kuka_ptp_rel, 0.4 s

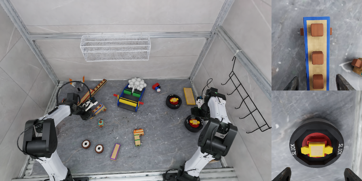R joints -27 106 87 -68 0 -18, 318 -467 103, 3 -3 -100, -15 -99 2, 77. L joints 1 109 70 -30 27 49, 416 234 48, 33 -45 -83, -80 -60 1, 55. Camera -67 -30 912, 61 -4 -79, -5 -100 2

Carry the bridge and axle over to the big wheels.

R: GRIP(78.0)
L: PTP_REL {A1 -0.73, A2 1.54, A3 -0.23, A4 2.19, A5 -0.32, A6 -0.85}
L: GRIP(55.8)
